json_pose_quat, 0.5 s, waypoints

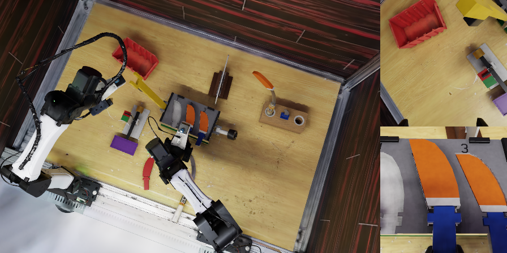R 301 -40 106, 75 -5 -65, -5 -100 2, 18. L 317 237 311, 48 -5 -88, -59 -76 -28, 55. Camera 69 -144 1469, 20 7 -98, 33 -94 0
{"right": {"position": [0.301, -0.040, 0.106], "rotation": [0.018, 0.909, -0.020, 0.415], "gripper": 0.018}, "left": {"position": [0.317, 0.237, 0.311], "rotation": [0.063, -0.906, 0.343, -0.239], "gripper": 0.055}}

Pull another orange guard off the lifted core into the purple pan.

{"right": {"position": [0.301, -0.038, 0.109], "rotation": [0.012, 0.908, -0.013, 0.419], "gripper": 0.000}, "left": {"gripper": 0.056}}
